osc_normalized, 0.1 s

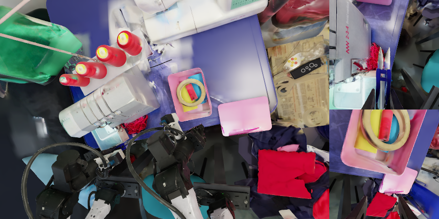R 308 -138 147, 40 -28 -87, 50 -73 47, 43. L 235 145 192, 29 -33 -90, -89 -44 -12, 20. Camera 449 -199 839, -10 24 -97, -3 -97 -24

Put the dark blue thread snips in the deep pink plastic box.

[-0.060, -0.021, -0.043, -0.040, -0.045, 0.000, 0.04, 0.031, -0.074, -0.004, 0.009, 0.014, 0.052, 0.68]
